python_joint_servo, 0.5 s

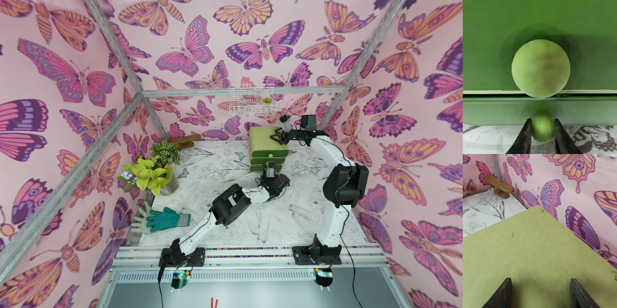R joints 0 120 110 -27 -45 -30, 557 -178 238, 55 71 -44, 79 -61 1, 59. L joints -59 146 103 8 -54 -28, 430 -143 47, 94 0 -34, 0 -100 -2, 24. Camera -47 69 797, 64 0 -77, -1 -100 -2
right.servo_j([0.007, 2.100, 1.915, -0.474, -0.787, -0.522])
right.gripper.move(0.059)
left.servo_j([-1.026, 2.541, 1.806, 0.142, -0.941, -0.480])
left.gripper.move(0.024)

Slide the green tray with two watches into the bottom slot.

right.servo_j([0.008, 2.113, 1.916, -0.508, -0.787, -0.537])
right.gripper.move(0.060)
left.servo_j([-1.022, 2.549, 1.823, 0.140, -0.928, -0.469])
left.gripper.move(0.001)
